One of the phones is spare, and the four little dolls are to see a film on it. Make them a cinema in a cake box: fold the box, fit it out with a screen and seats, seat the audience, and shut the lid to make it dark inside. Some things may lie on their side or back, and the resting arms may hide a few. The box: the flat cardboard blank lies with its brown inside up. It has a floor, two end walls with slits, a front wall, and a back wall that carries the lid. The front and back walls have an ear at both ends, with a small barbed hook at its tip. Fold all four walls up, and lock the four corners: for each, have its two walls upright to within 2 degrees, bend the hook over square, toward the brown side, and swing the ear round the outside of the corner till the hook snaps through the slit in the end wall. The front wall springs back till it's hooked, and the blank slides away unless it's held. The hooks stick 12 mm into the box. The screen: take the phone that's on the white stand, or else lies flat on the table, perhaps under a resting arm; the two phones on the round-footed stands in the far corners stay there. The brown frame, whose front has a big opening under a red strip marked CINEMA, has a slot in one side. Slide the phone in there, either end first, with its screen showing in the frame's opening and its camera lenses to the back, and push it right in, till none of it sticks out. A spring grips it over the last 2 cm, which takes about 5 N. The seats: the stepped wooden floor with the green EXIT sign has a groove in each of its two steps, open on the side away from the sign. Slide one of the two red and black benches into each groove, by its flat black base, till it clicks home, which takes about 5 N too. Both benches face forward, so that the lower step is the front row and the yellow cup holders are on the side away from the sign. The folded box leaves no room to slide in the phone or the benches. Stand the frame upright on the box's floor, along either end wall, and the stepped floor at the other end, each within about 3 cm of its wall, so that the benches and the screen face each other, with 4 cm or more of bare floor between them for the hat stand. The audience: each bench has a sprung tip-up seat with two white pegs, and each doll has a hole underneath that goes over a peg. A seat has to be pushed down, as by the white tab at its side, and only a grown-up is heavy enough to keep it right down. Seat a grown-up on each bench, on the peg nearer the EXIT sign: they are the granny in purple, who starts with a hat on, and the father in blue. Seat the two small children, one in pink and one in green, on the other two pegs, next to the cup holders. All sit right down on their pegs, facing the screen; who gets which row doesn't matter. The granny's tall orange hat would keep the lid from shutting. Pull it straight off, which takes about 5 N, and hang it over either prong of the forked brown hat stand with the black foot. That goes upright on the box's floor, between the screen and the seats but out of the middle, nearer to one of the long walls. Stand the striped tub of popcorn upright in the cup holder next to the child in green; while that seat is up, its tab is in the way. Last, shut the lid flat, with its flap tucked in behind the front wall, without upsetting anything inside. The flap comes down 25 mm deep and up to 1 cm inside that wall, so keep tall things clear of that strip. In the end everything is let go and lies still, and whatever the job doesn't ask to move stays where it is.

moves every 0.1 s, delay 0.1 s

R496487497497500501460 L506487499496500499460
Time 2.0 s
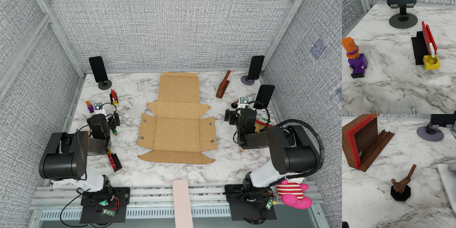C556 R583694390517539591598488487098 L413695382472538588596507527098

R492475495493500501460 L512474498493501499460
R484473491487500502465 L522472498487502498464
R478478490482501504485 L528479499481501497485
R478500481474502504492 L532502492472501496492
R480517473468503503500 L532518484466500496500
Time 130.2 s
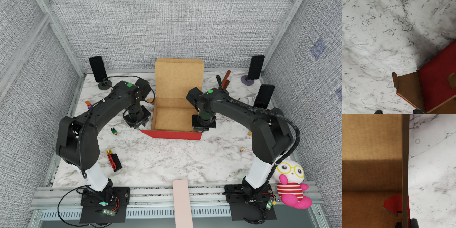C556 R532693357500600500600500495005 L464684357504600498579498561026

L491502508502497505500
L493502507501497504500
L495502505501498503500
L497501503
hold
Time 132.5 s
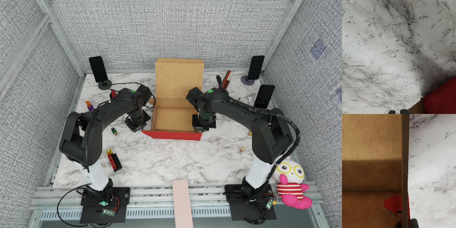C556 R533693357501600500600499495005 L462696360499600500577501564005

L503501502499508500500
L504500506499516500500
L505500510499522500500
L507496514501525499500
L509493516502526499500
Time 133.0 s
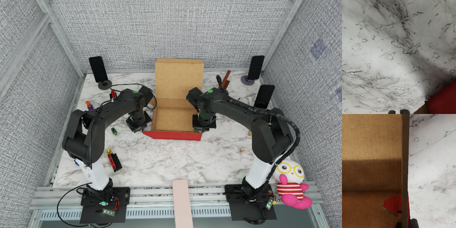C556 R533693357501600499600499495005 L462698360498600497586503550005

L510492516502527499500
L511492516502527499500
L512492516502527498500
L513493515502527498500
L514493515502528497500
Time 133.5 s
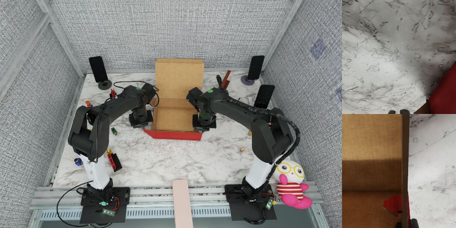C556 R533693357501600499600499495005 L464698363497600497597504524005

L516493514502528497500
L516493513502528497500
L517492512502527497500
L518492511501527497500
L516491508501528497500
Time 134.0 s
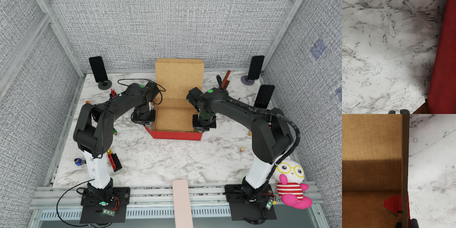C556 R533693357501600499600499495005 L467698367496600498600504492005

L514490506502528497500
L512490504502528496500
L511490504502528496500
L508490503502527496500
L506491503502527496500
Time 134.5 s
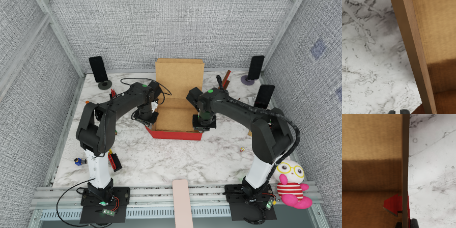C556 R533693357501600500600499495005 L468698366495600498592504461005

L504491502502527496500
L503491501502527496500
L504492499502528496500
L504492497502528496500
L503491495502529496500
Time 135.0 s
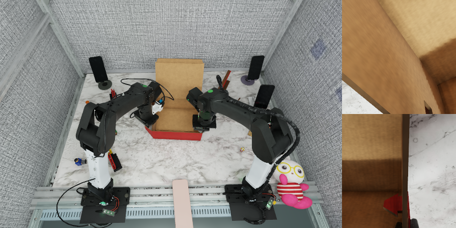C556 R533694357501600499600499495005 L468698366496600498574501433004

L502491494502529497500
L502492495502522498500
L501492497502515498500
L501492498501509498500
L500492498501506499500
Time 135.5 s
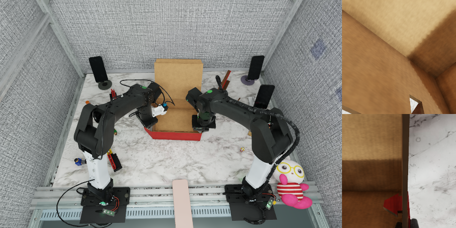C556 R532694357501600499600499496005 L468698365498600499558500418004

L500492498501505499508
L500492498501504499508
L501493498501502498505
L502494498
L502496499
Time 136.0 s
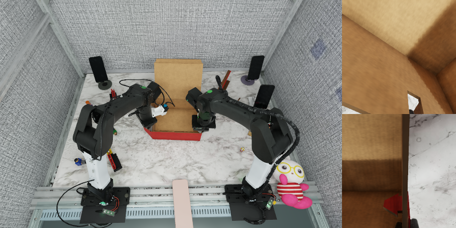C556 R532694357500600500600500496005 L468696365498600500554501416011

L502498499
R502499499 L501491500
R502499499 L501482500
R502499499 L502473501
R502499499 L502466503
